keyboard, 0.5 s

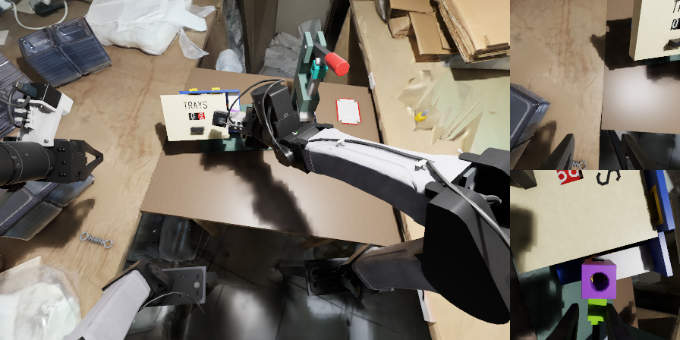R -13 471 358, -40 60 69, 21 -67 71, 27. L -320 372 193, 4 85 53, 100 0 -8, 45. Camera 599, 1 91 41, 100 -1 0

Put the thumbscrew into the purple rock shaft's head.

R> d41 r16 s27 k6 e2 j3 L> x1
